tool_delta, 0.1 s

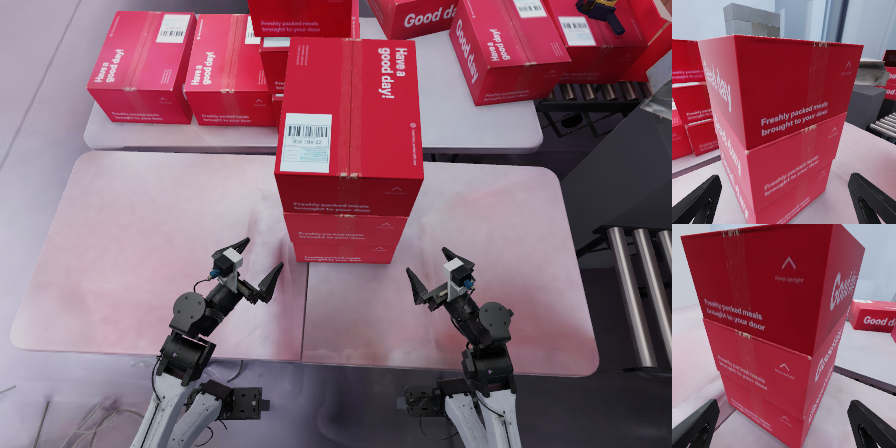R 209 828 292, -50 6 87, 87 0 50, 94. L -153 796 297, 60 0 80, 80 -3 -60, 94. Camera 1248, 1 91 42, 100 -1 0

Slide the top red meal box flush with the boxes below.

R490498491502497500501 L464494502499490501501
